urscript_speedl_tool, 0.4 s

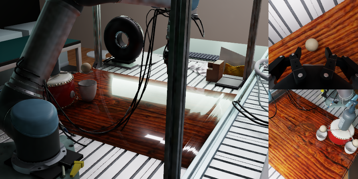R 177 446 1313, -1 100 0, 51 0 -86, 64. Camera 507, 0 37 93, 100 0 0

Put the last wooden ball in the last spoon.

speedl(in_tool([0.000, 0.000, 0.024, 0.00, 0.00, 0.00]), a=5)
rq_move(72)
